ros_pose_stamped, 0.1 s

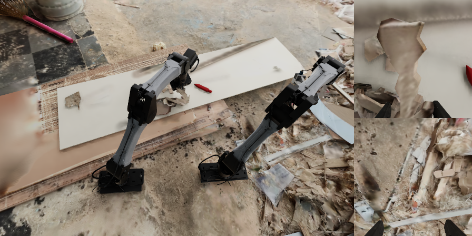R 260 -583 127, 0 1 -100, -18 -98 -1, 72. L 439 -55 80, 27 5 -96, 35 -93 5, 50. Camera -180 -20 891, 47 -2 -88, -6 -100 -1
right_pose: {position: {x: 0.2604, y: -0.5828, z: 0.1275}, orientation: {x: -0.996, y: 0.089, z: 0.002, w: 0.003}}
right_gripper: {position: 0.0717}
left_pose: {position: {x: 0.4388, y: -0.0553, z: 0.0798}, orientation: {x: -0.974, y: -0.181, z: -0.139, w: 0.001}}
left_gripper: {position: 0.0499}

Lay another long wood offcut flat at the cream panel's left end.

right_pose: {position: {x: 0.2693, y: -0.5564, z: 0.1254}, orientation: {x: -0.997, y: 0.081, z: -0.001, w: 0.004}}
right_gripper: {position: 0.0663}
left_pose: {position: {x: 0.4377, y: -0.0297, z: 0.0764}, orientation: {x: -0.974, y: -0.177, z: -0.139, w: 0.001}}
left_gripper: {position: 0.0442}
